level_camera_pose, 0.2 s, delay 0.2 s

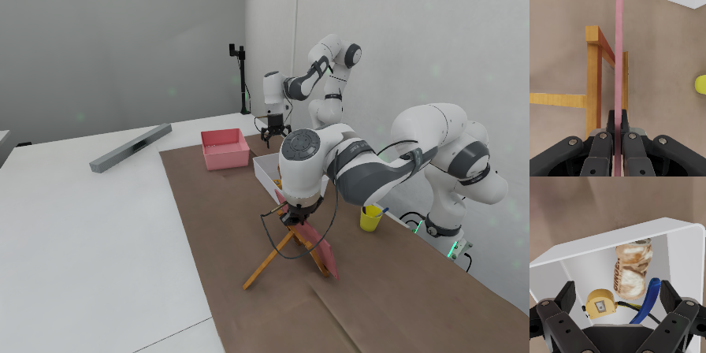R 64 576 1207, 8 99 -14, 98 -6 18, 88. L 110 511 589, 13 89 43, 83 -33 44, 7. Camera 727, 0 53 85, 100 0 0
R516644552508599486598494518088 L527628397513589543583467544007

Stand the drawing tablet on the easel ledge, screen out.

R522650542510600500598490515088 L527628397513589543583467544000
